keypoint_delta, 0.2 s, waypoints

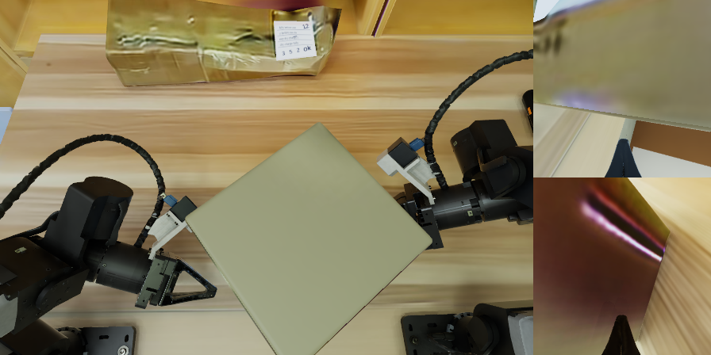R 166 474 121, -86 50 -9, 32 68 66, 0. L -78 476 24, 89 38 -24, 32 -91 -27, 0. Camera 558, 1 92 39, 100 -1 0

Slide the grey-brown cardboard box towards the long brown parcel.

R485502493500498499500499498 L514498509500501504500501504
